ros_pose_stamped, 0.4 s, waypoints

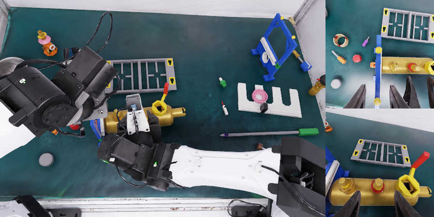R 259 55 125, 89 11 -45, 15 -99 5, 52. L 251 167 211, 49 5 -87, 16 -99 3, 32. Camera -14 21 724, 44 -5 -90, -2 -100 5
right_pose: {position: {x: 0.2586, y: 0.0549, z: 0.1253}, orientation: {x: -0.848, y: -0.076, z: -0.524, w: 0.020}}
right_gripper: {position: 0.0523}
left_pose: {position: {x: 0.2508, y: 0.1670, z: 0.2115}, orientation: {x: -0.963, y: -0.082, z: -0.257, w: 0.006}}
left_gripper: {position: 0.0322}

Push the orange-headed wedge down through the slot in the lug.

right_pose: {position: {x: 0.2579, y: 0.0188, z: 0.1462}, orientation: {x: -0.854, y: -0.078, z: -0.515, w: 0.010}}
right_gripper: {position: 0.0532}
left_pose: {position: {x: 0.2625, y: 0.1837, z: 0.2223}, orientation: {x: -0.961, y: -0.141, z: -0.238, w: 0.014}}
left_gripper: {position: 0.0323}
